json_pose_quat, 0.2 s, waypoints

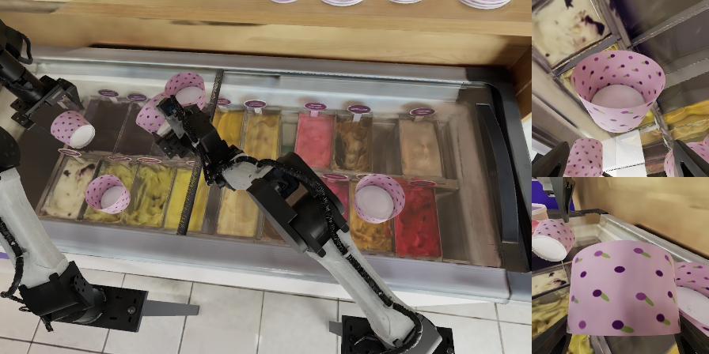R 436 240 85, 54 82 -20, 84 -54 4, 88. L 401 485 121, -8 -15 -99, 89 -45 0, 93. Camera 28 -88 730, 40 9 -91, 11 -99 -5
{"right": {"position": [0.436, 0.240, 0.085], "rotation": [0.289, -0.676, -0.380, -0.561], "gripper": 0.088}, "left": {"position": [0.401, 0.485, 0.121], "rotation": [0.045, 0.847, 0.524, -0.073], "gripper": 0.093}}

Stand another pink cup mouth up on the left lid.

{"right": {"position": [0.408, 0.222, 0.060], "rotation": [0.289, -0.703, -0.401, -0.511], "gripper": 0.086}, "left": {"position": [0.401, 0.485, 0.122], "rotation": [0.042, 0.848, 0.523, -0.072], "gripper": 0.094}}
